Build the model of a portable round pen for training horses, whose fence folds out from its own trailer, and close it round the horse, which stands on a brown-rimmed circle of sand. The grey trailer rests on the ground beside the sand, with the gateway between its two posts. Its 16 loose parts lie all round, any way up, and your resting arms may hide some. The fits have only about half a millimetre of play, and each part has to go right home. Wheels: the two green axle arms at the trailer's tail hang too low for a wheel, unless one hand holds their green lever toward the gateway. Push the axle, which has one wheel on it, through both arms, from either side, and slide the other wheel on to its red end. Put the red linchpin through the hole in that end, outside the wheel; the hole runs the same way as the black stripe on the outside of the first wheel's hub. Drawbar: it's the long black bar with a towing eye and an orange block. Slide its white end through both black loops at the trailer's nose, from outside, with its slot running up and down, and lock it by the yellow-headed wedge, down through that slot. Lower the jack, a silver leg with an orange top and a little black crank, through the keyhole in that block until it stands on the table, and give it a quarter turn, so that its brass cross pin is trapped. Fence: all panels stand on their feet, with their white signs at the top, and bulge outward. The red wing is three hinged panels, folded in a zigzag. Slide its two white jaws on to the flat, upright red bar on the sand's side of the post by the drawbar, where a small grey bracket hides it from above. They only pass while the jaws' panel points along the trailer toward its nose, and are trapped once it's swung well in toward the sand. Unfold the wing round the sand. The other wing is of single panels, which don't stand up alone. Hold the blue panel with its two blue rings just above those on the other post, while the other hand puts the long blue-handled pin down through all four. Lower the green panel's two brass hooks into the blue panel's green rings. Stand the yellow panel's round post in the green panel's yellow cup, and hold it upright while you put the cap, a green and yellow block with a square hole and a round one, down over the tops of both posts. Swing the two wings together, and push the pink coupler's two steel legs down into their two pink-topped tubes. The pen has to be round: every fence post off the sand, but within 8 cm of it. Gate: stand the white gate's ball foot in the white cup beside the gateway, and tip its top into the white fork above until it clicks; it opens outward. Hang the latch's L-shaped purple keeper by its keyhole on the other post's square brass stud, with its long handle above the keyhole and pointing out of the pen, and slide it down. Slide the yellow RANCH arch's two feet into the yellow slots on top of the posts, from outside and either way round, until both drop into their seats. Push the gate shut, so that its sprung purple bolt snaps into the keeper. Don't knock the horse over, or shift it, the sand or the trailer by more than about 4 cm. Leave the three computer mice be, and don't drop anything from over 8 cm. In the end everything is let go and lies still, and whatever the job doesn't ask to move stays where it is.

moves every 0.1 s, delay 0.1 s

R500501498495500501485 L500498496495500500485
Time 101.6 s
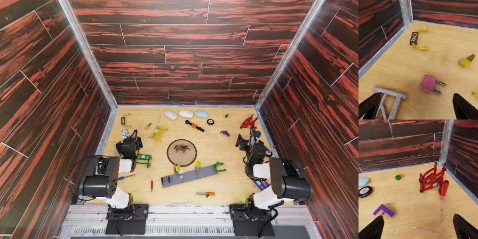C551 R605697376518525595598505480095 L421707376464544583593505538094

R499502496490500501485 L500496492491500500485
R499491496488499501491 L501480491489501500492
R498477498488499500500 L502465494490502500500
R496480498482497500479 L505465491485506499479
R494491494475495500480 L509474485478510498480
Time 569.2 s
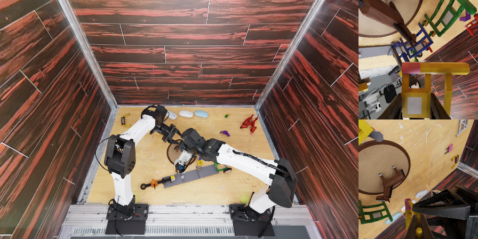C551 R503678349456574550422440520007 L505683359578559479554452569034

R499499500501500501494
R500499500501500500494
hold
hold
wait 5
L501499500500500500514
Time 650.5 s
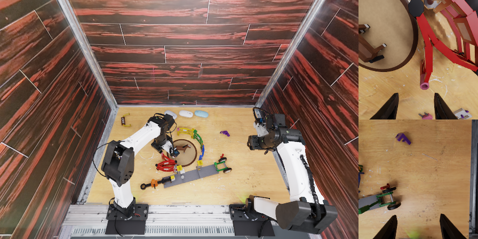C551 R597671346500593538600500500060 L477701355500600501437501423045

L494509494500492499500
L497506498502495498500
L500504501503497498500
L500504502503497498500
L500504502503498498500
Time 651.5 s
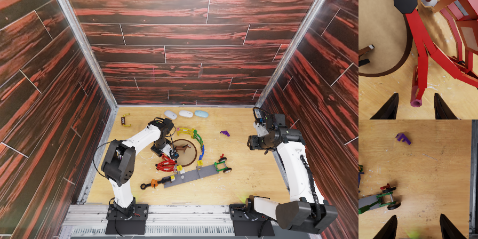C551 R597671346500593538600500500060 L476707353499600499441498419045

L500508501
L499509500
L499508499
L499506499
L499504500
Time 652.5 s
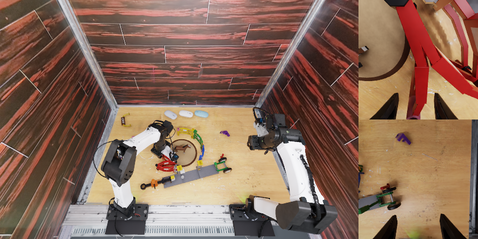C551 R597671346500593538600500500060 L475711352500600499442499418045

L501497501
L501497500
L501497500
L501497499
hold
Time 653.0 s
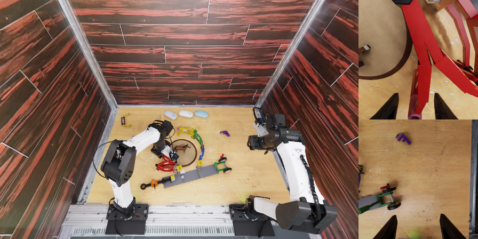C551 R597671346500593538600500500060 L476711353500600500443501418045

hold
hold
L500501499499500501469
L500501500499500501469
L500501500499500501469
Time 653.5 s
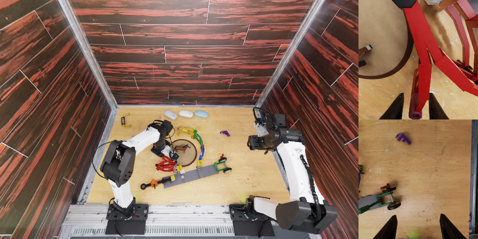C551 R597671346500593538600500500060 L476710353501600501443501418023

L500500500499500501484
L500500500499500501487
L500500500499500501487
L500500500499500501487
hold
hold
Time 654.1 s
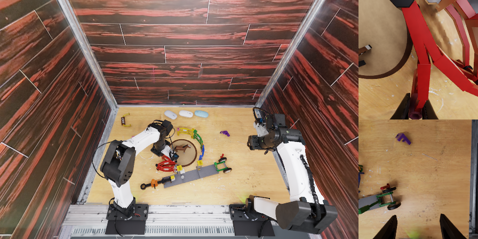C551 R597671346500593538600500500060 L476710353501600500443501418014

L500502500
L500502500
L500502500
L500502500
L500502500
L499502500
L499502500
L499502500
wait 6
L499500502500502500490
L499498503499504500490
L500496509500508500490
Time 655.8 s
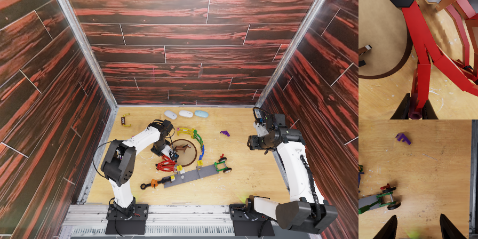C551 R597671346500593538600500500060 L476710353500600500443500418014

L501495514500511500490
L501495517500512500490
L499495519500513500490
L497495515500509500490
L496495517501507500490
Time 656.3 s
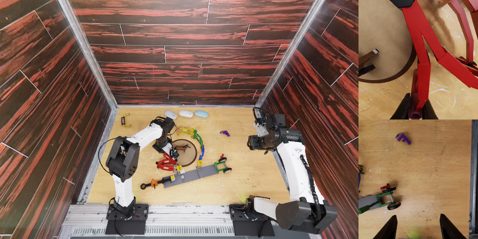C551 R597671346500593538600500500060 L478710357500600498433499426014

L496495517502506500490
L496495519503506500490
L494495516503504500490
L494496515503503500490
L495496514503504501490
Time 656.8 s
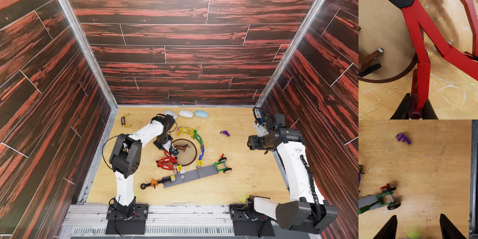C551 R597671346500593538600500500060 L479710361501600497429499430014

L496496515503504501490
L496496514503504501490
L495498510503502501490
L494499508503501501490
L494499507
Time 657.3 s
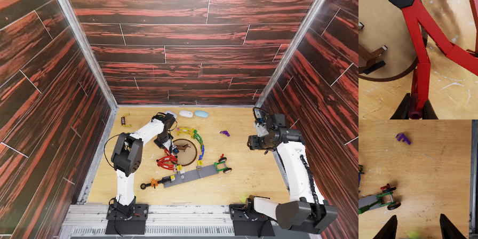C551 R597671346500593538600500500060 L479710363501600497427499431014

L494499508503501500490
L494499508503501500490
L494499507503501501490
L494499508503501501490
L495499507503501501490
L495499507
L495499506
L495499506
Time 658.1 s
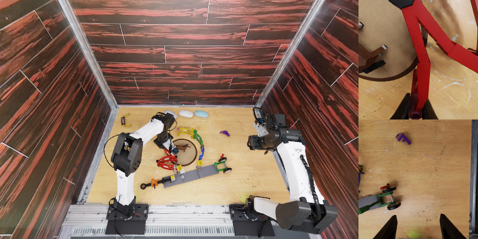C551 R597671346500593538600500500060 L479710364502600497427499432014

L497500503501500501490
L499500500500500500490
L500500499
L500500500500500500518
L500500501500500500518
L500500501500500500515
L503499498
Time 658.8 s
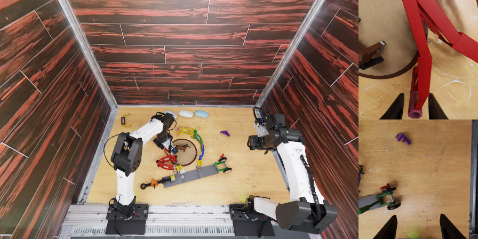C551 R597671346500593538600500500060 L478711365500600498427499431030

L505497496
L506497496
L505497496
L504497497
L503497497
L503497497
L503497497
L502497498
L502497499
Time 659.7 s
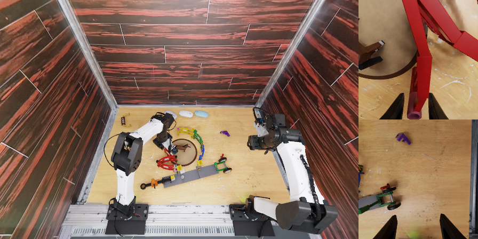C551 R597671346500593538600500500060 L478711365501600498428499431030

L501497500
L501498501
L501498501
L500498501
L500498501
L500498501
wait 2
L498491496499499501500
L496483492497499502500
L497468491497496502500
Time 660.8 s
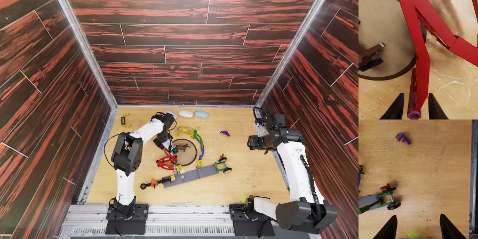C551 R597671346500593538600500500060 L478710364501600497427498431030

L498457491497493502500
L500456493500479503489
L500460494501466504489
L500476492502449504494
L500488493503438505500
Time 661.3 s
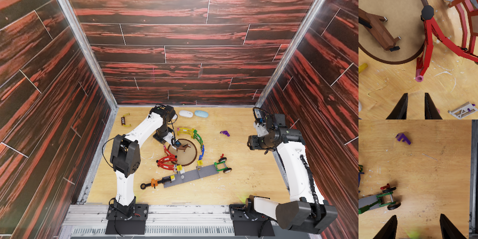C551 R597671346500593538600500500060 L480695364501600499441500419020

L499496493504431506500
L500499494506427506500
L499501494507426505500
L498502494508425504500
L497502495509425503500
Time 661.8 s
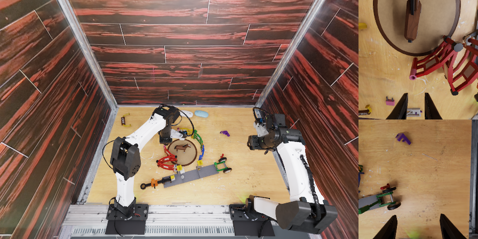C551 R597671346500593538600500500060 L483692361497600502515503401020

L498502497511426503500
L499502498513426502500
L500502499514426501500
L500502500515426500500
L499501501516426499500
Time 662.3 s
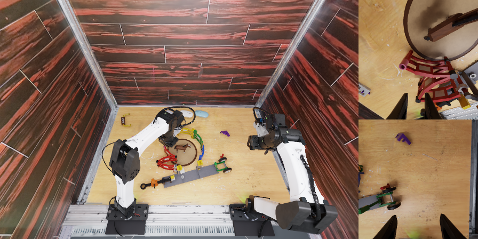C551 R597671346500593538600500500060 L484691356491599505584510447020

L499501501517426498500
L498501501518426497500
L499502503519429496500
L500503504519432496500
L501510506517443496500
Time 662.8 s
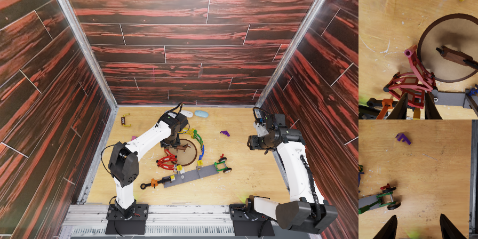C551 R597671346500593538600500500060 L487691354488599511596508528020

L501517507516453496500
L496524504511470500500
L493527502507483502500
L493518505506491503500
L494510507506495503500
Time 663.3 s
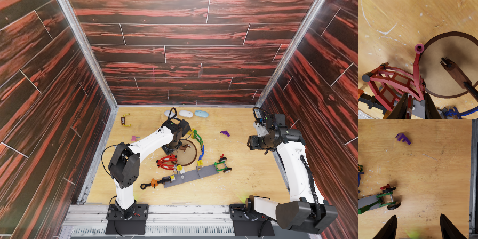C551 R597671346500593538600500500060 L488698351486598513575502566020

L495503509506496503500
L494503507505497503500
L494503506505498504500
L493503506505498504500
L494502505504498503500
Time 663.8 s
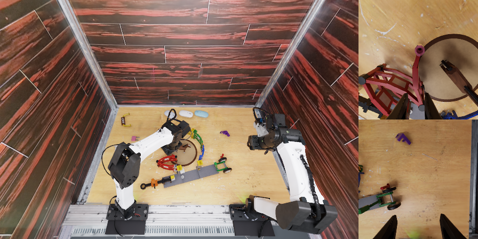C551 R597671346500593538600500500060 L488699352485598515574500568020

L496501503502499502500
L498500502
hold
hold
hold
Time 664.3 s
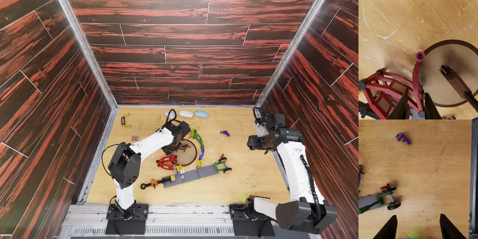C551 R597671346500593538600500500060 L486700354483597518573500568020

hold
L498503501500499500500
L497505503
L497508503
L498508504
L497509504501499499500
L496509505
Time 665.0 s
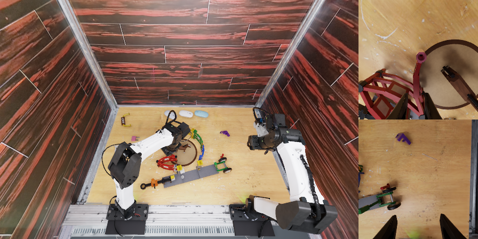C551 R597671346500593538600500500060 L486702353483597518573500568020

L496509505
L498507505
L499507505
L498507505
L498508505
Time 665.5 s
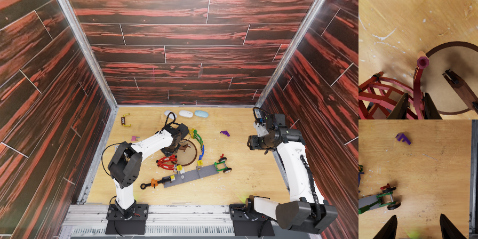C551 R597671346500593538600500500060 L485705354483597519572499569020

L497508505
L497510504
L496511504
L497509503
L498507503
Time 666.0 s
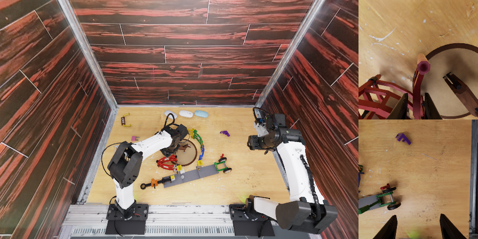C551 R597671346500593538600500500060 L485707354484597519572498570020

L499505503
L498505502
L498505502
L497505501
L498504501
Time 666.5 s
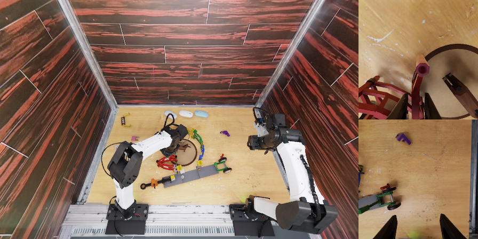C551 R597671346500593538600500500060 L485708355484597520572497570020

L498504501
L499504500
L500504500
L500504500
L500503500
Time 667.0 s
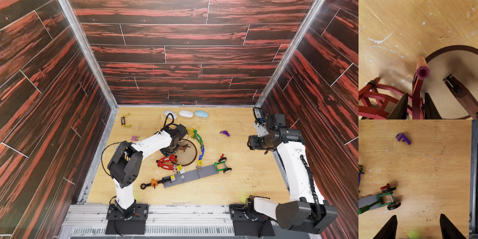C551 R597671346500593538600500500060 L484708355484597519572498569020

hold
hold
hold
L501500500500500500490
L501500500499500500490
L501500500500500500484
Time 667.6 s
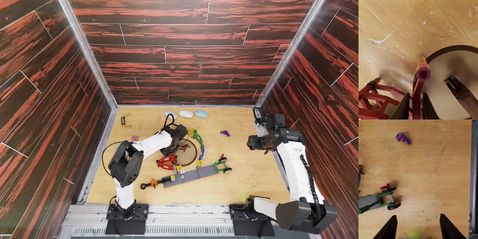C551 R597671346500593538600500500060 L484709355483597519572499569013

L501499500500500500489
L501499500500500500492
L501499500500500500492
L501499500500500500492
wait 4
L500497500
L500496500499501500492
L498495504499502500492
L496494508500504500492
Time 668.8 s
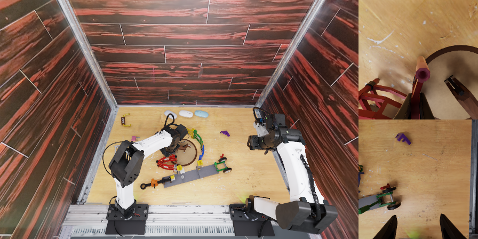C551 R597671346500593538600500500060 L484709355483597518572500569009

L493495514500504500492
L490496518500505500492
L488496521501506500492
L487496521501507500492
L487496520501509500492
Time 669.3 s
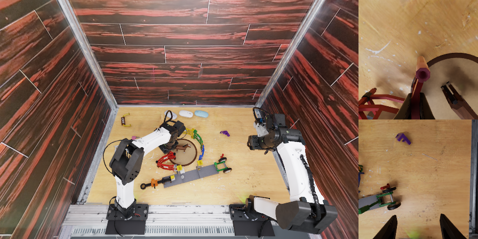C551 R597671346500593538600500500060 L482708360484597518575500567009

L487496521501510500492
L488496522501512500492
L488496522501514500492
L489496522501516500492
L490496522501518500492
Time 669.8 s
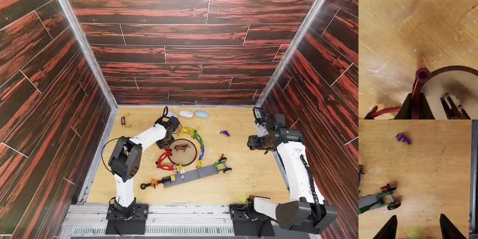C551 R597671346500593538600500500060 L477708368485597520581500559009

L491496523501521500492
L492496523501523500492
L494497523501526500492
L496497522501527500492
L500497522500530500492
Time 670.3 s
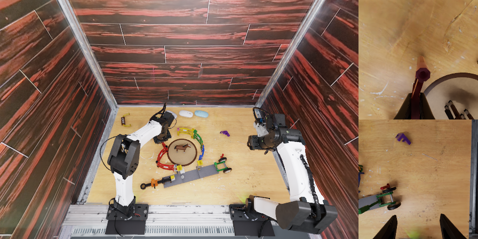C551 R597671346500593538600500500060 L473708376490597523592500539009

L502497521500532500492
L505497520501534500492
L506497518501534500492
L508497516501534500492
L509497515501534500492
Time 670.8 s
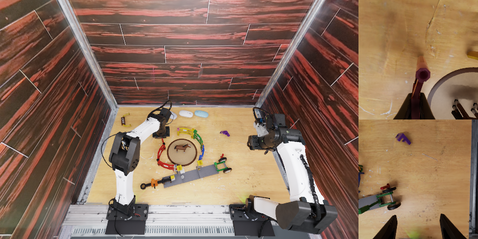C551 R597671346500593538600500500060 L474708383499597525600500505009

L510497512501534500492
L510496511501534500492
L511496510501534499492
L511497509501534499492
L513497506501534499492
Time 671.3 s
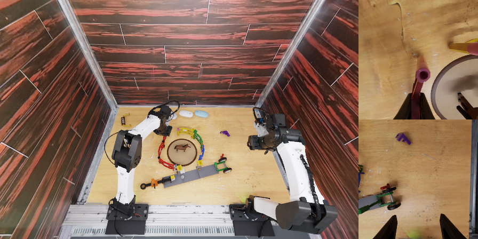C551 R597671346500593538600500500060 L479708387508597523594500466009

L515497504501535499492
L515497504501533499492
L515498503501532499492
L513499503501525499492
L511499503501519499492
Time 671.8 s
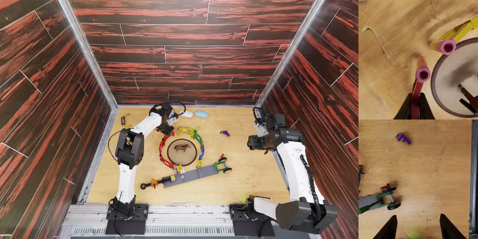C551 R597671346500593538600500500060 L484708389517597518575500434009

L507499502501512499492
L505498502502508499492
L504498501502505499492
L503498502502504499492
L503498502502503499492
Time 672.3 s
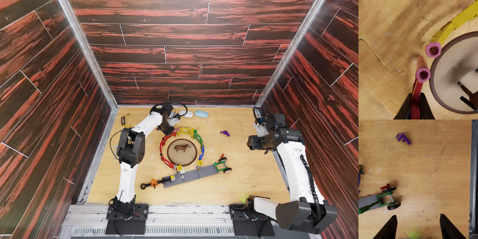C551 R597671346500593538600500500060 L485709389519597516568499427009

L503498502502503499492
L502498502
L502498503
L502498503
L502498503
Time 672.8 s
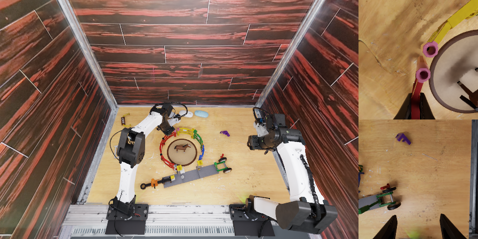C551 R597671346500593538600500500060 L486709389519597516566499425009

L501498503
L501498503
L501498503
L501498503
L501498503
L501498502
L501498502
L500499502
hold
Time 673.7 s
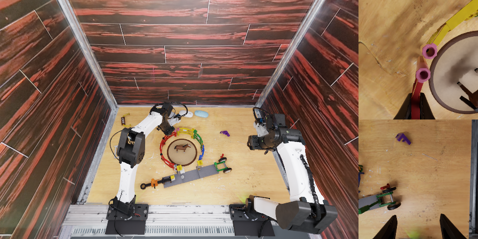C551 R597671346500593538600500500060 L486708389520597516566499425009

hold
L500499501501500500518
L500499501501500500518
L500499500500499500514
L499500494
L498501492496499500500
L498501492496499500500
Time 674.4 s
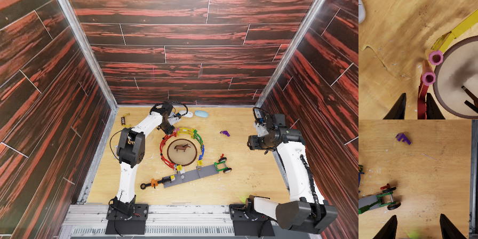C551 R597671346500593538600500500060 L486708392520596520566502425025

L499501492496499500500
L500501493497500500500
L500500495
L500500497
hold
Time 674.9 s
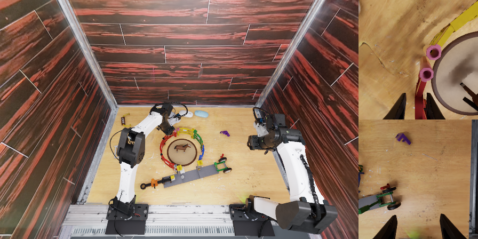C551 R597671346500593538600500500060 L485708390519597518566501425025

hold
hold
L501498500
L501498501
L501498501
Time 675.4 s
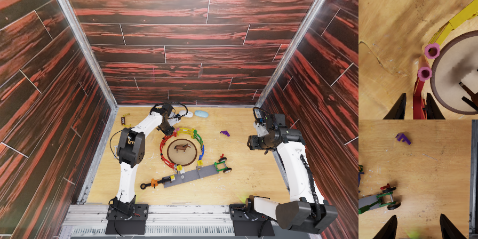C551 R597671346500593538600500500060 L485709389519597517566500425025

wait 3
L500498501
hold
hold
L496493497499501501500
L491488494498503502500
L480481494499509505536
L470475498500515507536
L452477505502522510518
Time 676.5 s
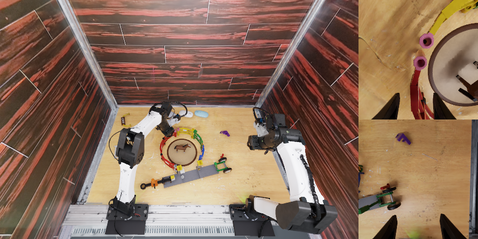C551 R597671346500593538600500500060 L483706387518597514563499422052

L438484509502528513500
L428496508500532515500
L424503508499535516500
L426517505497536515500
L428531503495536515500
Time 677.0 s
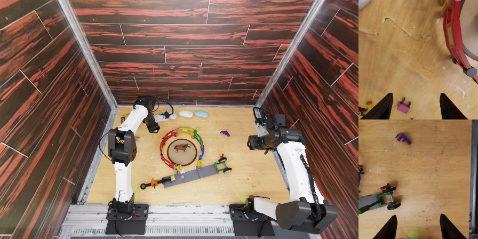C551 R597671346500593538600500500060 L459698392511598514538509408061

L432545496492534513500
L435554491489532512500
L446554485488524509500
L456548485489516506500
L474535490491511504500
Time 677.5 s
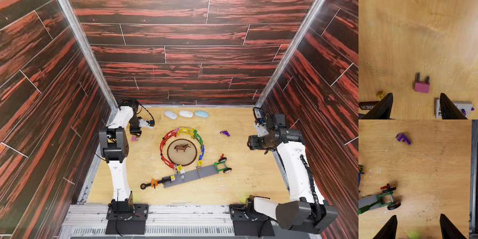C551 R597671346500593538600500500060 L434708391502600507507507400061

L487526495494507503500
L495522497495505502500
L496520497495504502500
L497520496494503501500
L497520495494503501500
